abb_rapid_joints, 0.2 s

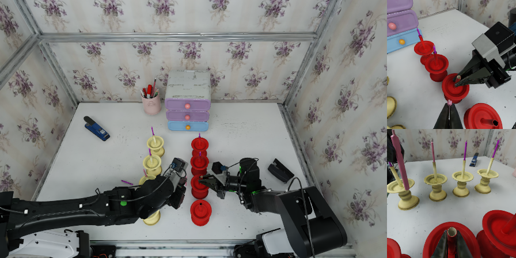R joints 15 81 15 39 -57 -22, 236 -96 103, 26 93 -25, 96 -26 0, 11. L joints -72 73 49 -7 -27 -21, 191 -29 185, 66 -56 -50, -62 -79 6, 4. Camera -139 -54 861, 63 -1 -77, -1 -100 1
T_ROB_R: MoveAbsJ [14.6,80.9,15.1,38.9,-57.1,-22.4], vmax, fine, tool0;
T_ROB_R: g_MoveTo 10.7;
T_ROB_L: MoveAbsJ [-71.5,72.6,48.5,-7.3,-27.1,-20.6], vmax, fine, tool0;
T_ROB_L: g_MoveTo 3.7;

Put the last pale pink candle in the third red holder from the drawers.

T_ROB_R: g_MoveTo 4.9;
T_ROB_L: MoveAbsJ [-71.3,72.4,45.8,3.0,-25.0,-13.8], vmax, fine, tool0;
T_ROB_L: g_MoveTo 0.5;
